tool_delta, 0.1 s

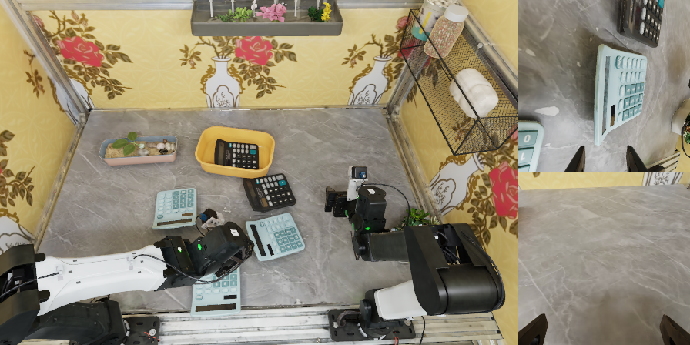R 261 763 465, -6 46 88, 100 5 4, 93. L -22 736 278, 48 75 45, 71 -64 31, 33. Camera 829, 1 82 57, 100 -2 0

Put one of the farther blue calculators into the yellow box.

L503506495494510494501
